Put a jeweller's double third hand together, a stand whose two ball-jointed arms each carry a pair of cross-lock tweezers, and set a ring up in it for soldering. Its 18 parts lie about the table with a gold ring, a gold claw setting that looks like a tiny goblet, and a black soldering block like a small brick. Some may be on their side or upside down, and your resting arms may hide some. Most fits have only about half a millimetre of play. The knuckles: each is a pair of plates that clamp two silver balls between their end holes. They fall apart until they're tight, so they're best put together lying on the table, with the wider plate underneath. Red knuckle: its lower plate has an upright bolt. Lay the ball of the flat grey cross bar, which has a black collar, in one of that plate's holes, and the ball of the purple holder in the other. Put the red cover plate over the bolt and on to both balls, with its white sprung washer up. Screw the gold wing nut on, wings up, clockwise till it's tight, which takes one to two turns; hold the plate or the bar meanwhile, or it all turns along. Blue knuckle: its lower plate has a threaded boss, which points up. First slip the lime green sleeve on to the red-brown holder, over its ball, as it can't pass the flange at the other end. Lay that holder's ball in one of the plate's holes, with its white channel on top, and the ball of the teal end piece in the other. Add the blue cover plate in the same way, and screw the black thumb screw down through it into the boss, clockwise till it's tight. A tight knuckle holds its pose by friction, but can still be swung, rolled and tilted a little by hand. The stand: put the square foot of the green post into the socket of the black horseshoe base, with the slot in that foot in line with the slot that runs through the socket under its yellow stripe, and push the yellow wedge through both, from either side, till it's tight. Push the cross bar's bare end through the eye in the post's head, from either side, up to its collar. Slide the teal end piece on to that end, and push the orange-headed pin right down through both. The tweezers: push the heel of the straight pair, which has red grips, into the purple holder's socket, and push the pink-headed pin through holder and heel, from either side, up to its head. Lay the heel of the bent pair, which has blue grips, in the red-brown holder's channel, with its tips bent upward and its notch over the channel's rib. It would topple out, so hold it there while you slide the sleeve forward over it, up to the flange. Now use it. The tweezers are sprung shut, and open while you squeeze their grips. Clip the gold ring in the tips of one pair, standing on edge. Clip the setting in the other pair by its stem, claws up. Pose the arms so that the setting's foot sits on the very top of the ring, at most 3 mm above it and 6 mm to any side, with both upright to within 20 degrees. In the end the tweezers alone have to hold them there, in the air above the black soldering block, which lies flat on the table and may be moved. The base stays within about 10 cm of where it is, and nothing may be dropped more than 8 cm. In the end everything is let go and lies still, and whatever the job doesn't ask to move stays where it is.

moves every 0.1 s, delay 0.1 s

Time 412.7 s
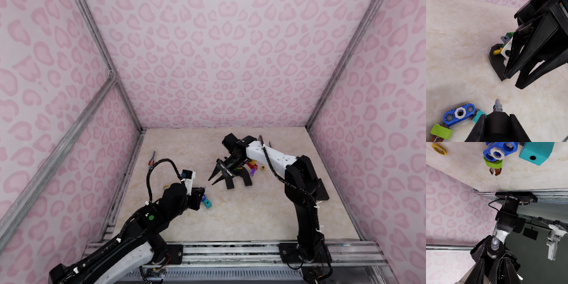C549 R497674345426546451565530430021 L487674338552552567585463462026

R502496501
R502496501
R501496501
R500497501
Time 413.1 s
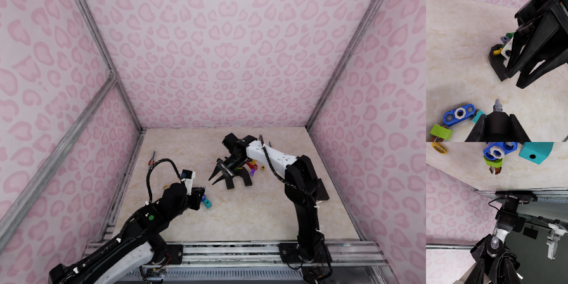C549 R497674345426545450565530430021 L487674338552552567585463462026

hold
hold
hold
hold
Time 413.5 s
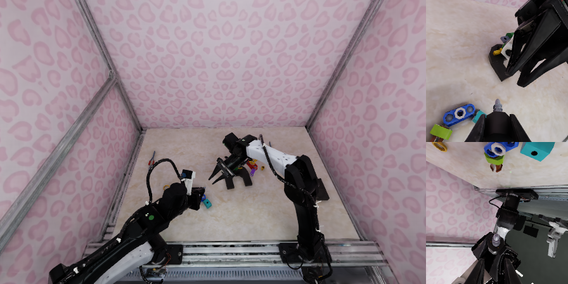C549 R497673346425543450565530430021 L487674338552552567585463462026

hold
R511503502506501495500 L500489500499498500490
R521506503513502491500 L500478500497497500490
R530509504518503486500 L497485502491491500490
R537508503522504484500 L495503501485486501490
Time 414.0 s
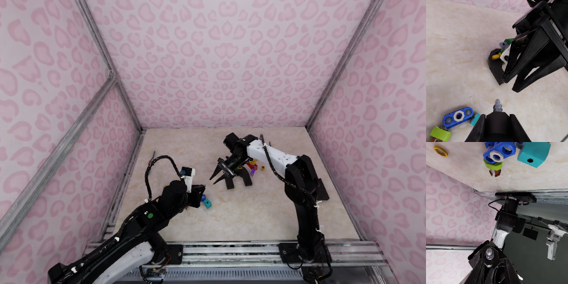C549 R499675346427548452565529430021 L487668339552551569585462464026

R538505504525503484500 L492524499480483503490
R539506505525503483500 L489532499477481504490
R539510508526503482500 L487528500478479503490
R540512509526504482500 L487522501479478502490
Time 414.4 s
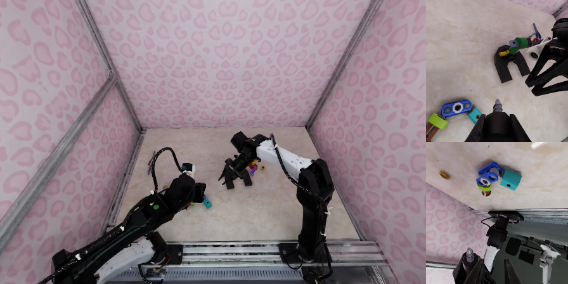C549 R509676346433565464568533434021 L488670341541562566589458484025

R540512509526504482500 L487521500479478502490
R539510510527504482500 L487522498479478502490
R538508512527504482500 L486522497479478502490
R539508513527504482500 L485523497478478502490
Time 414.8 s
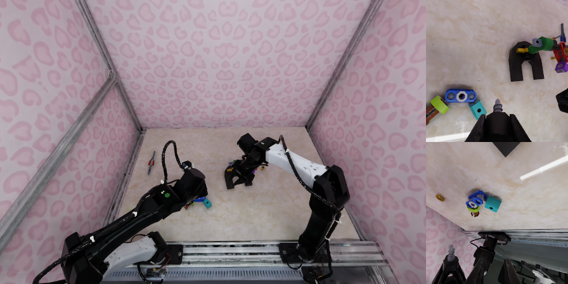C549 R520679346445581480572534439021 L487675343529575560590457510025

R539508515528504483500 L485523496478478503490
R540508515528504483500 L484523496478478503490
R539507515528504483500 L485524493477479502490
R538505516528504482500 L485524492476479502490
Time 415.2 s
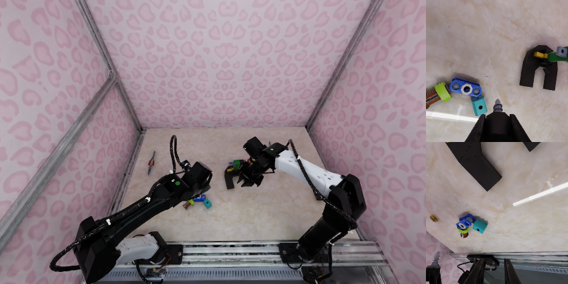C549 R531682347458591498575534444021 L486679345517585550585462536025

R538504517529504482500 L485523491476479502490
R538504517529504482500 L486522489476479502490
R529501516523504487500 L486522488475479502490
R518497515517503492500 L486522487474479502490
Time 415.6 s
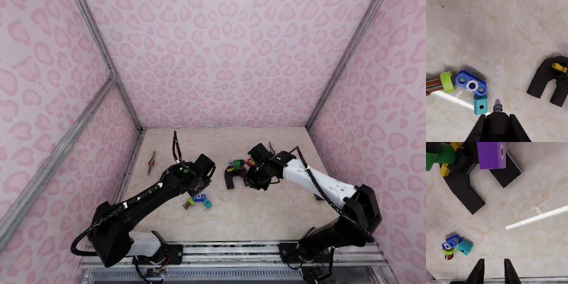C549 R541685348472595517580532449021 L485683348509593537575469559025

R509495514512502495500 L486522486474480502490
R507496510510502497500 L486522484474480502490
R506496508508502497500 L486521483473480503490
R506496507508502498500 L486521482473480503490
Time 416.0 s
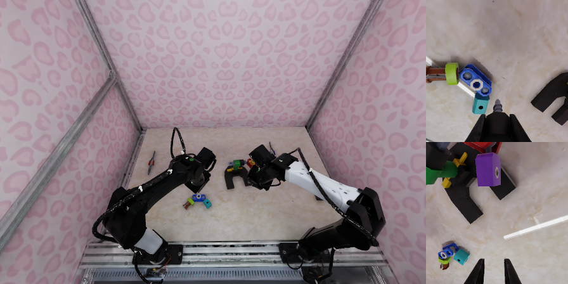C549 R543685350476594523581532451021 L484688350504598520560481577025

R505496505506501498500 L488516481478485503490
R503497504504501499500 L488515478483491503490
R501498502 L489513477488496503490
L489514479490498503490
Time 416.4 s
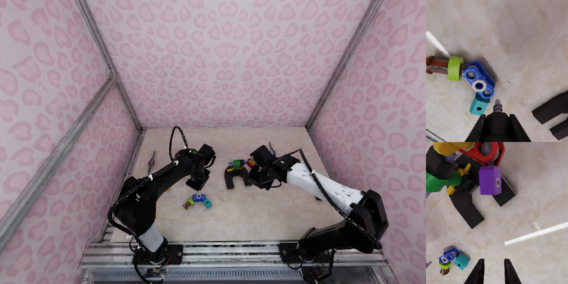C549 R545684352478593529581534452021 L484692351503600509549491586025

L488517479490498504490
L488519480490498504490
L488519481490498504490
L488518481490499504490
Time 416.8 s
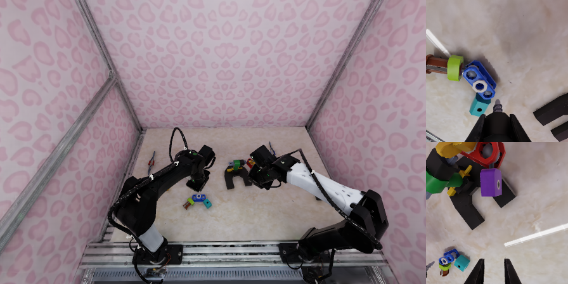C549 R545684352479593529581534452021 L484693350504600508549491587025

L488516481490499505490
L488514480490499505490
L488513480490499505490
L488512480490499505490
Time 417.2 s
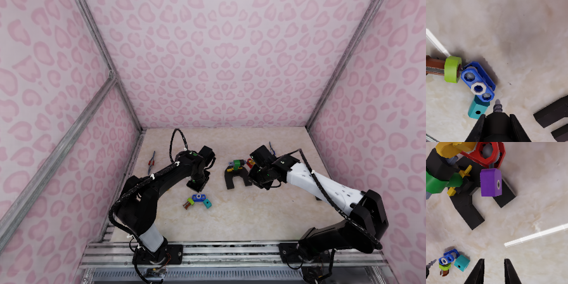C549 R545684352479593529581534452021 L484695351504600508548491587025

L487512479490499505490
L488510481491499504490
L491506485493499503490
L495502491496499502490
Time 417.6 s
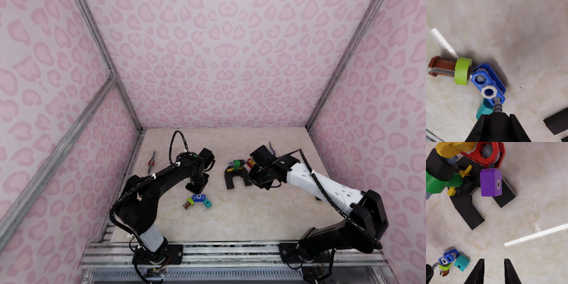C549 R545684352479593529581534452021 L482697347501600503548497588025

L498500495
L499500498
hold
hold
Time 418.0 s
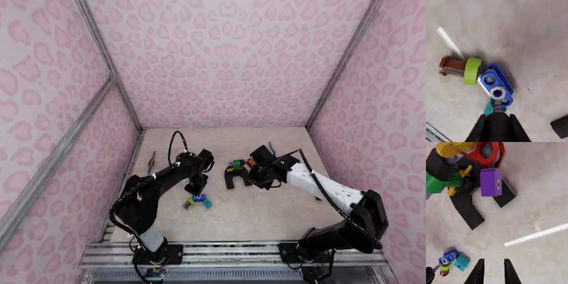C549 R545684352479593529581534452021 L481698346500600500547500588025

hold
L500502501500500499490
L499503501499499498490
L499506501
L500508503
L501506504501499498490
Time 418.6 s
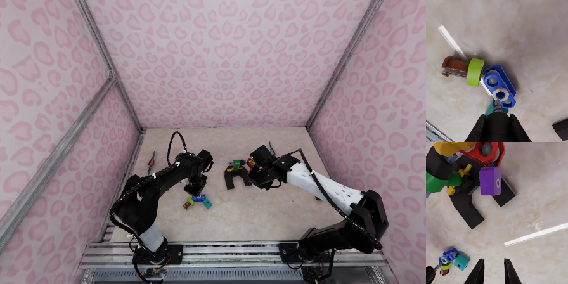C549 R545684352478593529581534452021 L480699345500600498546502589026

L502505505
L502505505
L503506505
L503506505
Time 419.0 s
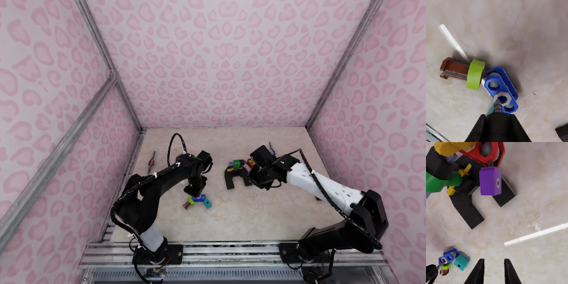C549 R545684352478593529581534452021 L480700345501600497546502589026

L503506505
L502506505
L502506504
L502506504
L502506504
L502506504
L502506504
L502506504
L502506504
L502506504
L502506505
L502506505
L502500505
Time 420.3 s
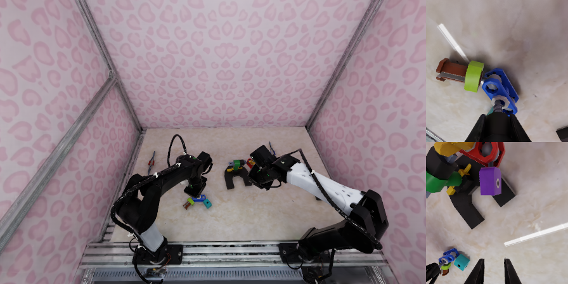C549 R545684352478593529581534452021 L480702345501600497546502589026

L501497504
L500497502
L500497501
L500497501
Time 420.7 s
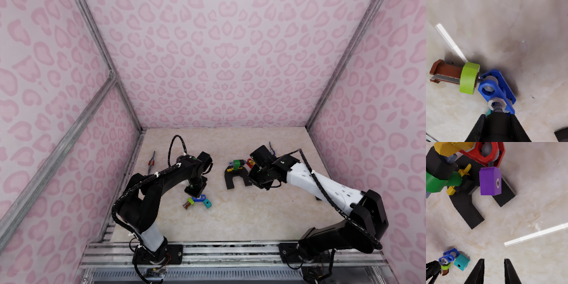C549 R545684352478593529581534452021 L480703346502600498545501589026

L500497501
L500497501
L500497501
L500497501
L500497501
L501497501
L501497501
L500498500
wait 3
L500502499
L500505500
L500507500
L500510500
L500512500
